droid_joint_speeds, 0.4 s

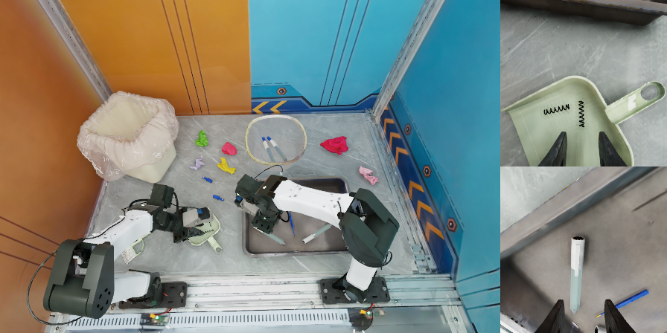R joints 52 101 71 -58 1 -7, 200 -51 73, 4 1 -100, 86 -50 3, 37. L joints -9 76 29 -30 35 66, 199 175 45, 10 -60 -79, -98 -17 1, 30. Camera -120 -8 912, 55 1 -84, -2 -100 -2

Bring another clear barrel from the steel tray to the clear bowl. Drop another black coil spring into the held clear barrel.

[0.00, -0.01, -0.01, 0.01, 0.01, 0.01, 0.59, 0.00, 0.00, 0.00, 0.00, 0.00, 0.00, 0.67]
